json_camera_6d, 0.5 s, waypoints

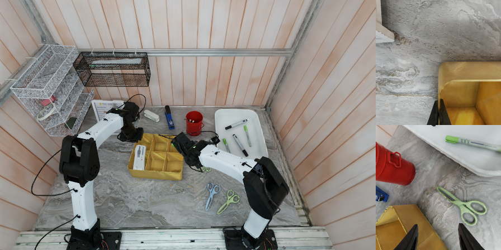R 54 128 879, 20 2 98, 59 79 -14, 51. L -265 81 977, 3 48 88, 100 5 -6, 3. Camera 878, 0 -64 -77
{"right": {"position": [0.054, 0.128, 0.879], "rotation": [0.780, -0.608, -0.146, 0.592, 0.793, -0.141], "gripper": 0.051}, "left": {"position": [-0.265, 0.081, 0.977], "rotation": [0.076, -0.877, 0.475, 0.997, 0.053, -0.061], "gripper": 0.003}}

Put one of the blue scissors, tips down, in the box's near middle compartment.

{"right": {"position": [0.171, 0.175, 0.829], "rotation": [0.995, -0.053, -0.086, 0.025, 0.954, -0.298], "gripper": 0.048}, "left": {"position": [-0.266, 0.088, 0.976], "rotation": [0.086, -0.867, 0.492, 0.996, 0.068, -0.054], "gripper": 0.000}}
